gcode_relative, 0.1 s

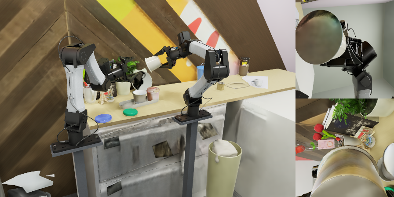R 241 -225 272, 69 62 -38, -9 -45 -89, 72. L 221 -68 263, 11 -96 24, -9 23 97, 91. Camera -939 439 555, 83 -42 -36, -45 -89 0

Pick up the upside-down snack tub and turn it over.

T1 G91 G1 X1.2 Y4.5 Z-0.3 A2.3 B0.8 C1.9 S50.2
T2 G91 G1 X-0.1 Y0.1 Z1.0 A0.0 B0.0 C0.0 S92.2
